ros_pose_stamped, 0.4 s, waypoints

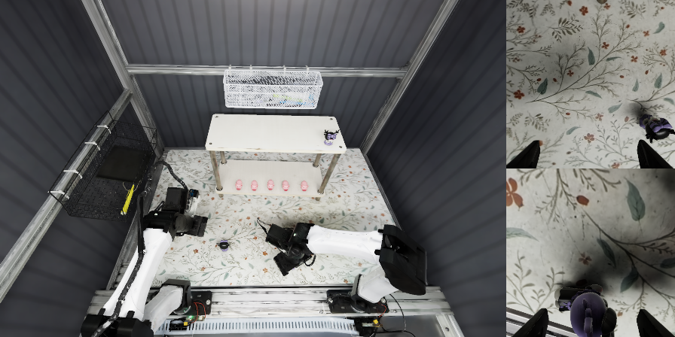R 120 -81 35, -1 -1 -100, 49 -87 1, 75. L 231 277 143, 41 -9 -91, -22 -98 0, 82. Camera -118 70 885, 64 -1 -77, -1 -100 1
right_pose: {position: {x: 0.1202, y: -0.0809, z: 0.0353}, orientation: {x: 0.967, y: 0.256, z: -0.006, w: 0.005}}
right_gripper: {position: 0.0749}
left_pose: {position: {x: 0.2313, y: 0.2768, z: 0.1427}, orientation: {x: 0.971, y: -0.106, z: 0.212, w: 0.024}}
left_gripper: {position: 0.0818}

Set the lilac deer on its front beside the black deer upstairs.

right_pose: {position: {x: 0.1285, y: -0.0799, z: 0.0755}, orientation: {x: 0.935, y: 0.348, z: -0.015, w: -0.061}}
right_gripper: {position: 0.0754}
left_pose: {position: {x: 0.2313, y: 0.2768, z: 0.1427}, orientation: {x: 0.971, y: -0.107, z: 0.212, w: 0.025}}
left_gripper: {position: 0.0820}
